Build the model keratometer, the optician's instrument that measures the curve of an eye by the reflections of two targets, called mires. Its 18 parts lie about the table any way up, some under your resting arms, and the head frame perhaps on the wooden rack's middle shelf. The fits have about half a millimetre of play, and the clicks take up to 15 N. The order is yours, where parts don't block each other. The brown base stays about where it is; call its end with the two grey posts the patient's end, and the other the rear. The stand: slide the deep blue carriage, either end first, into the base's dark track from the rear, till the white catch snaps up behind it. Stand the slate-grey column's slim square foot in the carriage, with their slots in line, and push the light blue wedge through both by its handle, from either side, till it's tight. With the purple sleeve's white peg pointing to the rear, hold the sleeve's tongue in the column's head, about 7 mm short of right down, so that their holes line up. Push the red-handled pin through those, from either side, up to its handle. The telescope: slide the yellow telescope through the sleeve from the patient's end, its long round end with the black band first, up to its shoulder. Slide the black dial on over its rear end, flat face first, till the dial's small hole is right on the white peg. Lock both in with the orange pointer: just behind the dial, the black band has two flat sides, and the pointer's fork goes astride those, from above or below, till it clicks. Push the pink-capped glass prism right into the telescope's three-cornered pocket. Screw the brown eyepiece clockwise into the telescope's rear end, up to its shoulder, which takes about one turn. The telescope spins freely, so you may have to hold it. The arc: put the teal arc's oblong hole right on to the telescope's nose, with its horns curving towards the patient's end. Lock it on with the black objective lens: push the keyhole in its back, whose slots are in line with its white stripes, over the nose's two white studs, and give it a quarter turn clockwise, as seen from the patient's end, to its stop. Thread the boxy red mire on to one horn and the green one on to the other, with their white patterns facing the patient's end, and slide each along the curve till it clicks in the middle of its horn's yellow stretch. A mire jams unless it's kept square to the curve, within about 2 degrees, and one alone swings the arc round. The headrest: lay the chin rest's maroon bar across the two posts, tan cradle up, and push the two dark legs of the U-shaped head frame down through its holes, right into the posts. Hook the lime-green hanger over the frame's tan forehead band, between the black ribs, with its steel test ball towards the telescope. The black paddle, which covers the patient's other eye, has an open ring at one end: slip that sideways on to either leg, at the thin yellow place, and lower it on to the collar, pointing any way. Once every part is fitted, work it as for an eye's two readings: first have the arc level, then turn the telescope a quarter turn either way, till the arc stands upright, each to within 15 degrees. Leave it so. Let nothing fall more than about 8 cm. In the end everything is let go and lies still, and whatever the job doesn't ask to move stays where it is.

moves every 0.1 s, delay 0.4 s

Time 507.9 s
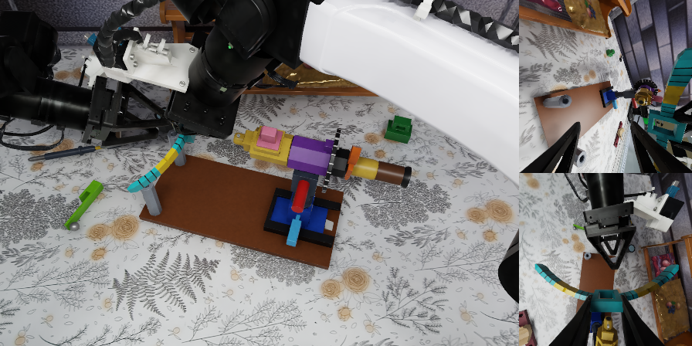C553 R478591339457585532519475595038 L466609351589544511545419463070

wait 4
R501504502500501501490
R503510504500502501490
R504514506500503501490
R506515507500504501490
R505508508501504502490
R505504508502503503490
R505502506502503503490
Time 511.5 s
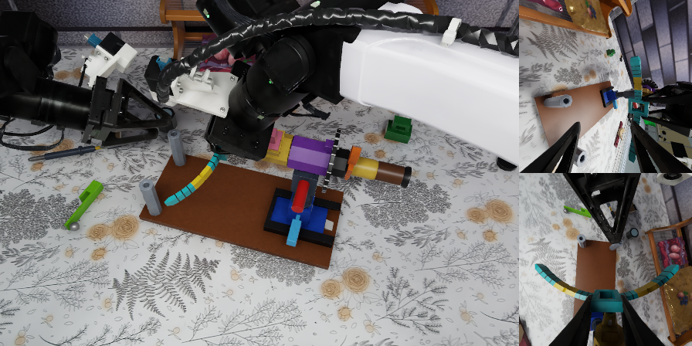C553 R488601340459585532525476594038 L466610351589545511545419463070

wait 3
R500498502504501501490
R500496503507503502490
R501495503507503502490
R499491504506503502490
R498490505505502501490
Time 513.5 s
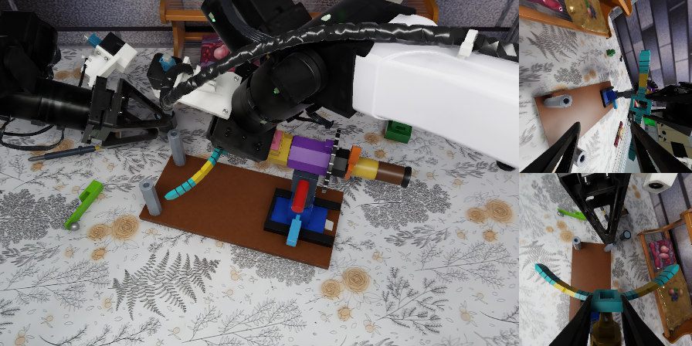C553 R488600341459582539528470591038 L466610351589545511545419463070

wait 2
R501499500499499501490
R503498500
R503499500
R502500498
R502501498
R502503499
R502504499
R502505499
R502504499
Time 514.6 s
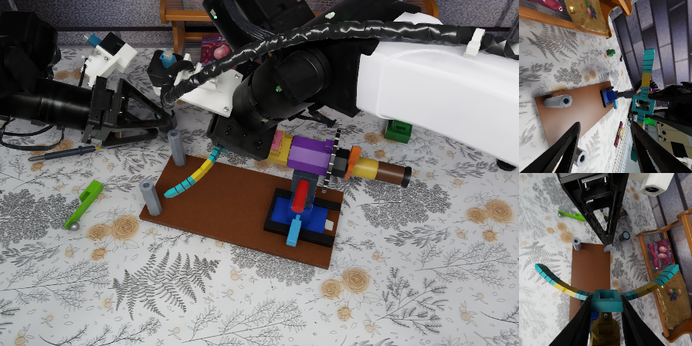C553 R488599341458581540528470591038 L466610351589545511545419463070

R502504499
R502502499
R501502499
hold
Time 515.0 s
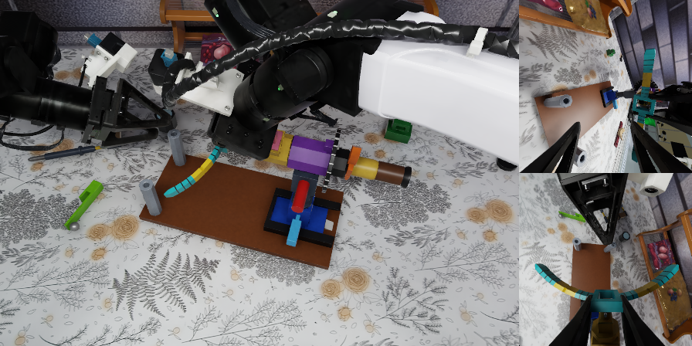C553 R488598341458581540528470591038 L466610351589545511545419463070

R501500499
hold
R502500499
hold
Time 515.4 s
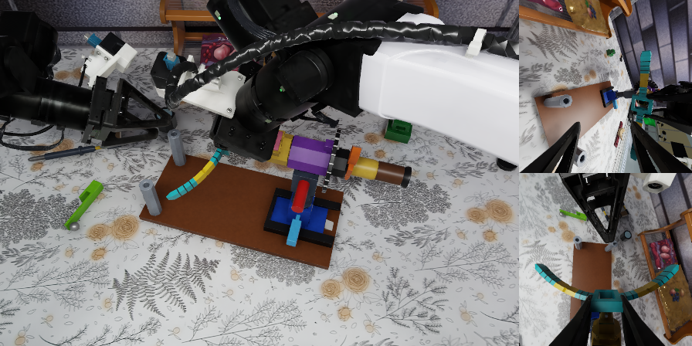C553 R489599341458582538527471592038 L466610351589545511545419463070

R502500500
R503501500
R504502499
R504503499
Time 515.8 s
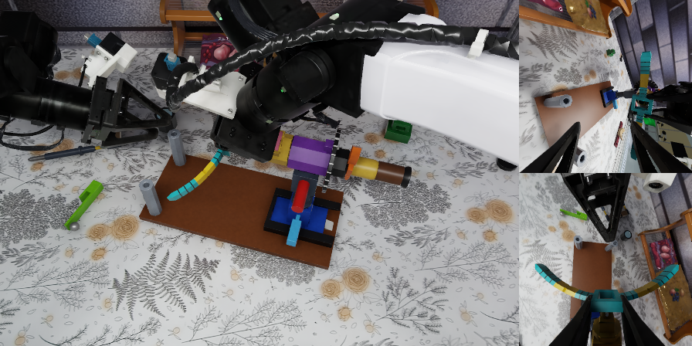C553 R489599340458582538527471592038 L466610351589545511545419463070

R502502501
R500500503
R500498504
R500497503
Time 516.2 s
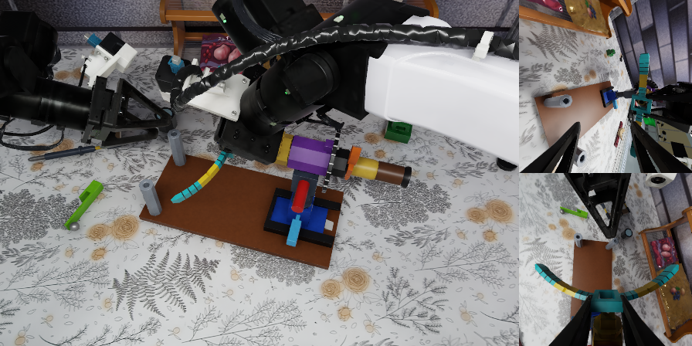C553 R491600340458583538527471592038 L466610351589545511545419463070

R499496502
R498496501
R498496500
R498497499
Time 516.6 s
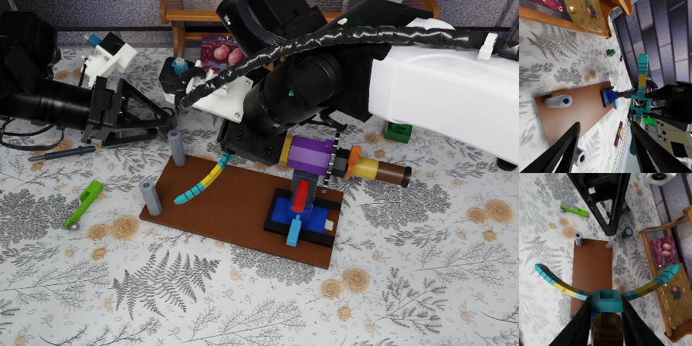C553 R491600340458582538527472592038 L466610351589545511545419463070

R498498498
R499497499
R502497500
R503498500
R503499500
R502500500
R502500500
hold
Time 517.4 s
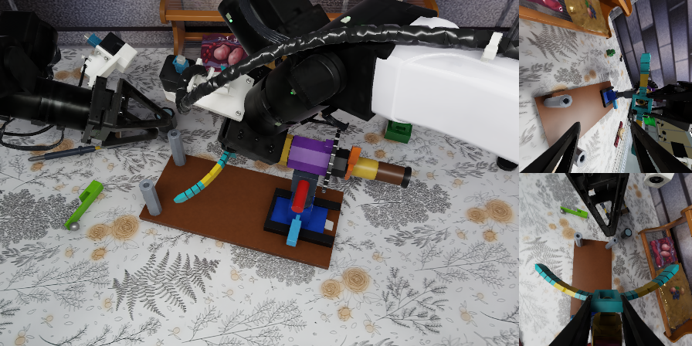C553 R491600340457582538527471592038 L466610351589545511545419463070

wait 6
R501501500
R502501499502500499490
R502501499
hold
R499499502
R498499503
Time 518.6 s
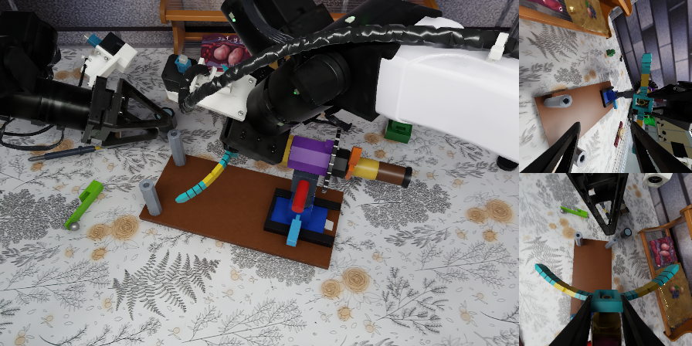C553 R492599339457582538527471592038 L466610351589545511545419463070

R498500503
R498499502
R498500501
hold
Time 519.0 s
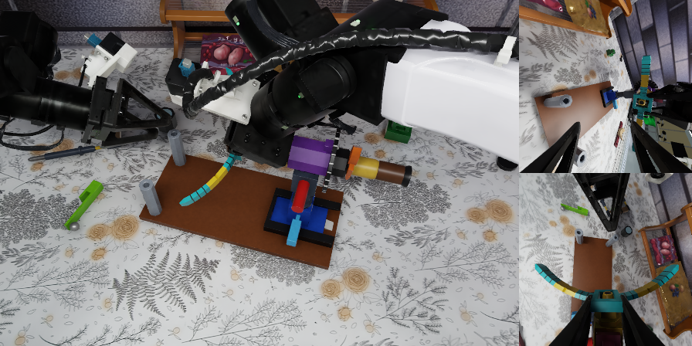C553 R493600339458582538527471592038 L466610351589545511545419463070

R500501501
R502500502
R502500500
hold
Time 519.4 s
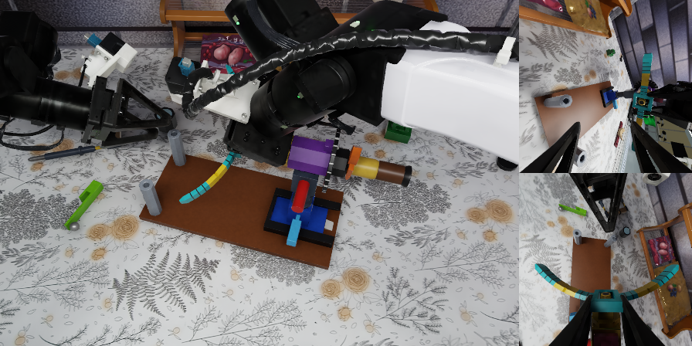C553 R493600339458582540527469591038 L466610351589545511545419463070

hold
hold
R503500499
R505501498
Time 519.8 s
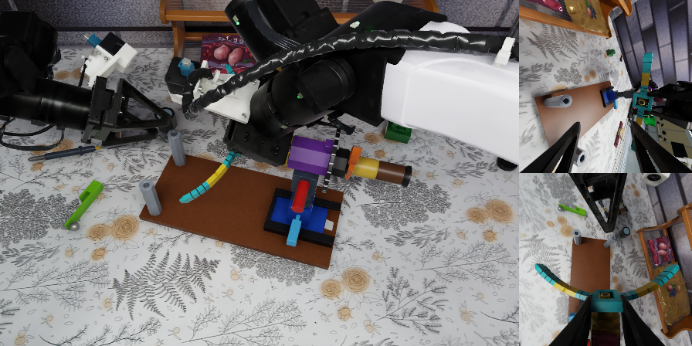C553 R493599339458581540527469591038 L466610351589545511545419463070

R505502498
R504502500
R503501502
R503501502
R502499501
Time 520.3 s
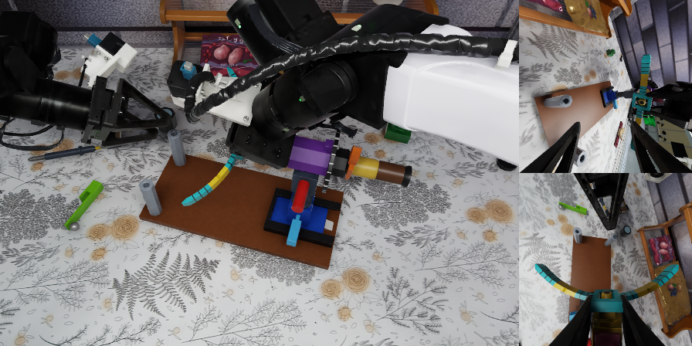C553 R494600339458582540527469591038 L466610351589545511545419463070

R502498500
R501498498
R500498497
R500499496
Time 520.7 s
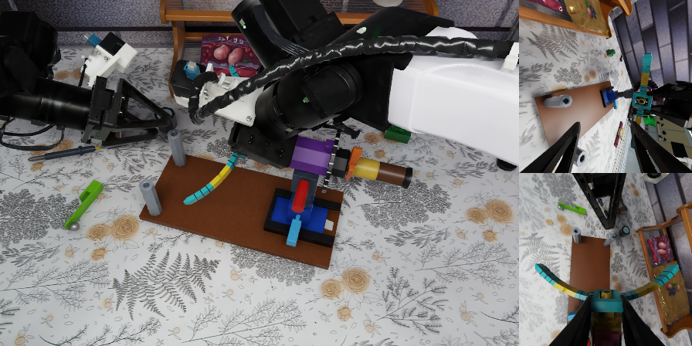C553 R494600339458581541527468591038 L466610351589545511545419463070

R500500495
R502500497
R504499498
R504499499
R503500498
R503500498
R503500498
R503500498
R503500498
R503500498
R502499498
R500498499
R498498499
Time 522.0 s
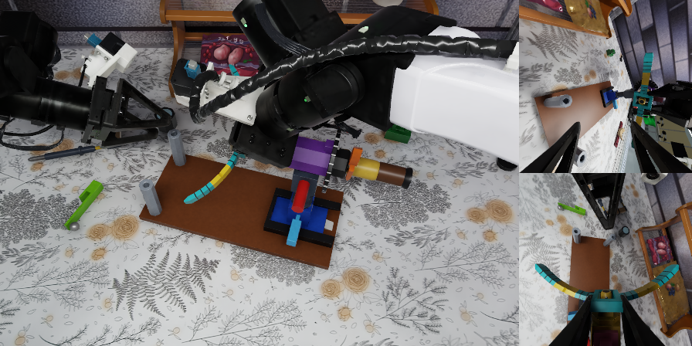C553 R494600339458581541527468591038 L466610351589545511545419463070

R498498500
R498498500
R498498500
R498498501
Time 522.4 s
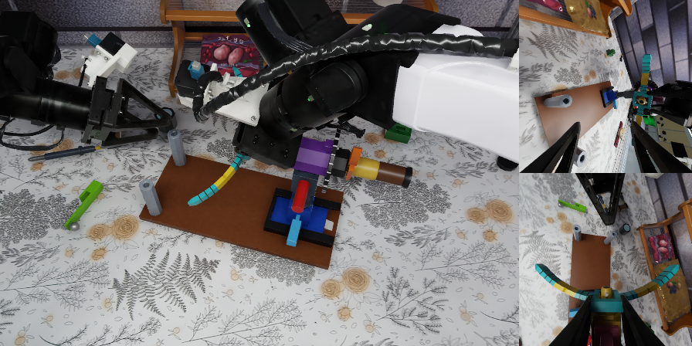C553 R495600339459582540527469591038 L466610351589545511545419463070

R498498501
R498498501
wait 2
R502501500500500500490
R505503499499500499490
R507505498
R510505497499501498490
R512506497498501497490
R513509496498501496490
R514511496497502495490
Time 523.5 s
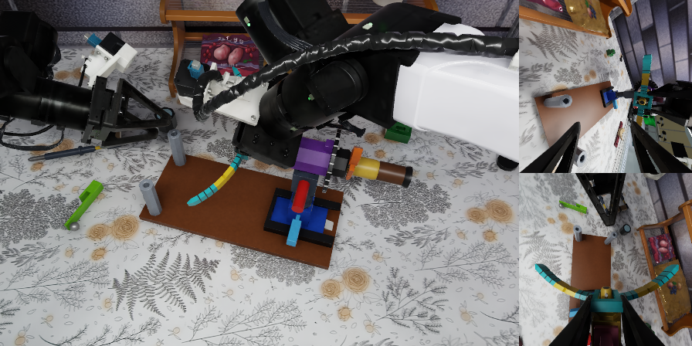C553 R495600339458582539527470591038 L466610351589545511545419463070

R512510496498502496490
R511510497498501496490
R510510497498501496490
R510510497498501496490
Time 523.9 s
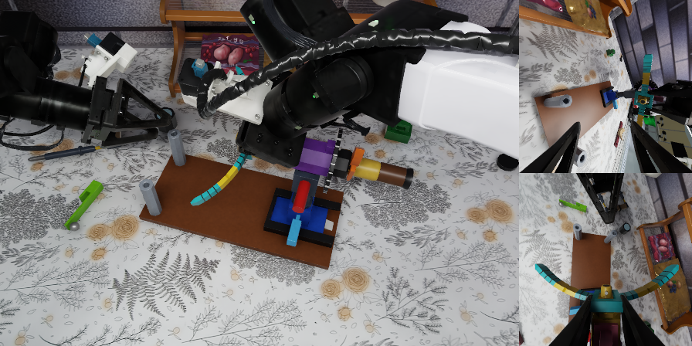C553 R497599338459582539527470592038 L466610351589545511545419463070

R510510497498502496490
R510510497498502496490
R510510497498502497490
R509509498498501497490
R508509498498501496490
R508509498497501496490
R507508498498501496490
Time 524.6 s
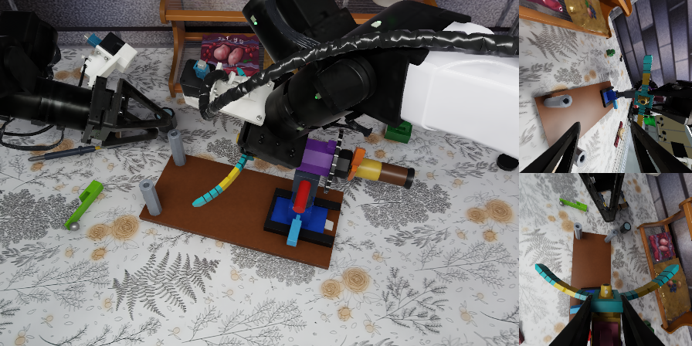C553 R497599338459582539527470592038 L466610351589545511545419463070

R507508498498501496490
R507508498498501496490
R506508498498501496490
R506508498498501496490
R506507498498501496490
R506507498498501497490
R506507498498501497490
R506507498498501497490
R506507498498501497490
R506507498498501497490
R506506498498501497490
R506506498498501497490
R506506498498501497490
R506506498498501497490
R506506498498501497490
R506506498498501497490
R506506498498501497490
R506506498498501497490
R506506498498501497490
R506506498498501497490
R506506498498501497490
R506506498498501497490
R503504499499500498490 L499502507504502505500
R500501500500500500490 L498504514509504510500
L496505522513506515500
L495508526515508518500
L494515524513509520500
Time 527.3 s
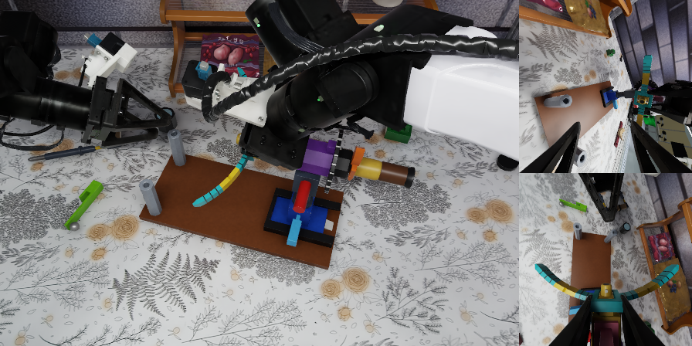C553 R497600338458582540527470591038 L466610351589545511545419463070

L492519521512510520500
L489520520512510521500
L488520520512511521500
L486521521512512521500
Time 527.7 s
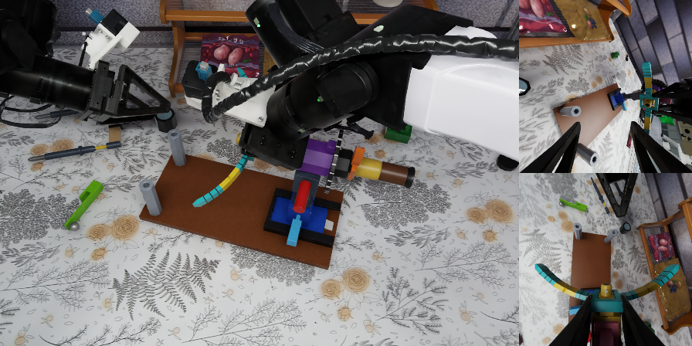C553 R497600338458582540527470591038 L465607357584553514552432448070

L485522521512513521500
L483525521511513521500
L482527521511513521500
L481529522511513521500
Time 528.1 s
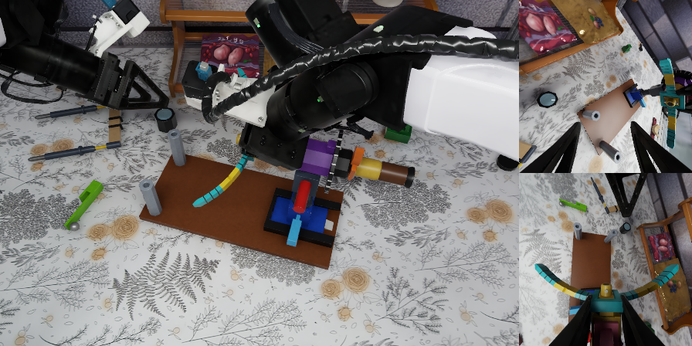C553 R497600338458582540527470591038 L462609364574565515557451434070

L480531523511514521500
L481534524510513520500
L482534523508511518500
L484533521506509516500
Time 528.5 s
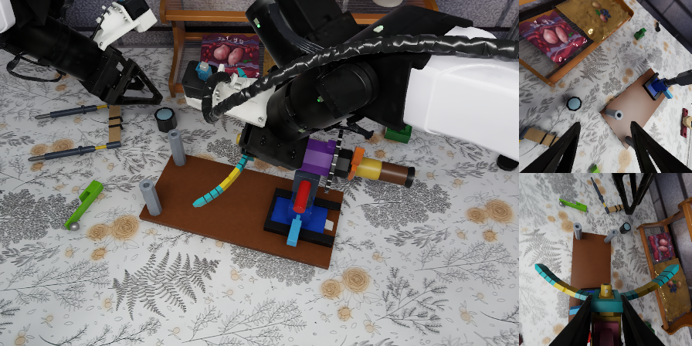C553 R497600338458582540527470591038 L458612371564575518555472421070

L488526515504506512500
L494524512502503508500
L498522509501502506500
L501523509500501504500
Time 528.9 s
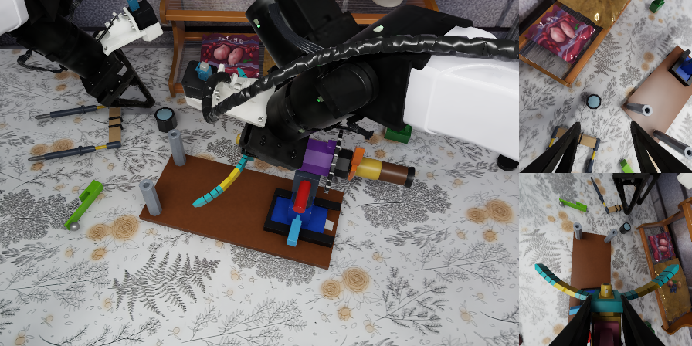C553 R497600338458582540527470591038 L453618377554582520549489413070

L502525509500501504500
L502525508499500503500
L502526508499500503500
L502526507498500503500
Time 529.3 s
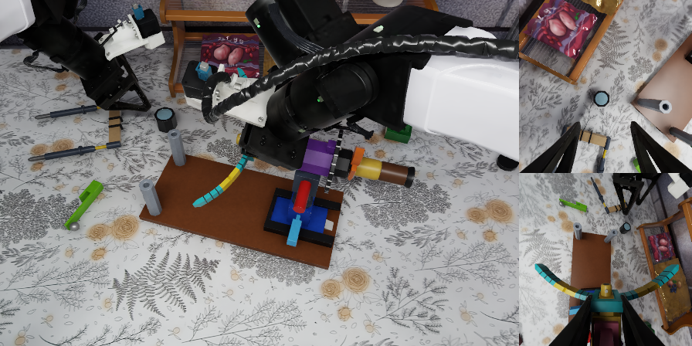C553 R497600338458582540527470591038 L451622380547585521545497411070

L502527506498500503500
L501525504498500502500
L501521503
L500519502497499502500
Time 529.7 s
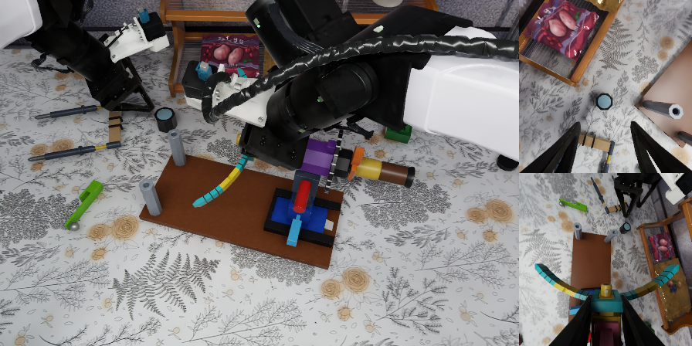C553 R497600338458582540527470591038 L452624382546586523544500410070

L500518501497499502500
L500518501497499502500
L500518501497499502500
L500516501497499501500
